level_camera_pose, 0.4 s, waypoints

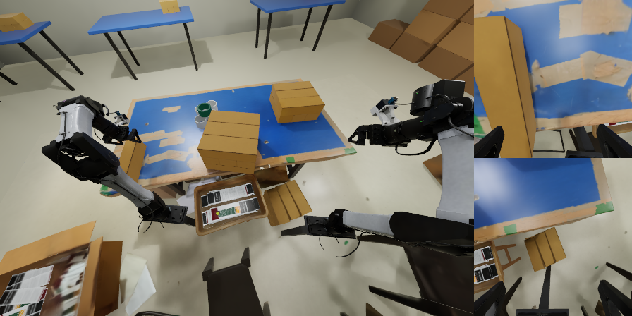R 470 408 322, 2 88 47, 100 1 -7, 95. L -577 528 435, 2 99 15, 100 -3 9, 95. Camera 717, -3 85 52, 100 3 0
R618602330502588547600501493095 L356632359502599515600497509095

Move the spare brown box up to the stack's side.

L334649360502600499599499517095
